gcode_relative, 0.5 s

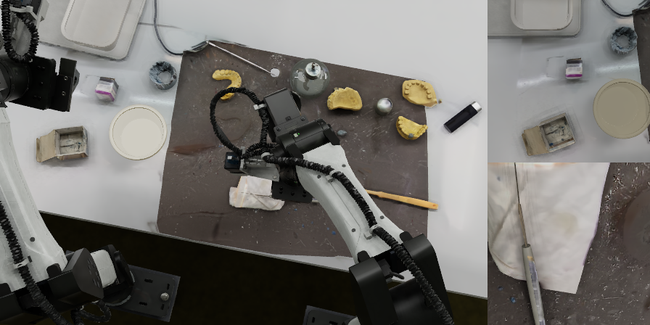R 243 -40 65, 3 2 -100, 100 9 3, 30. L 261 339 310, 47 -1 -88, -2 -100 0, 94. Camera 4 -10 1101, 23 5 -97, 22 -98 0

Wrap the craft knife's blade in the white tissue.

T1 G91 G1 X11.5 Y30.2 Z18.1 A-0.2 B0.2 C-6.7 S31.5
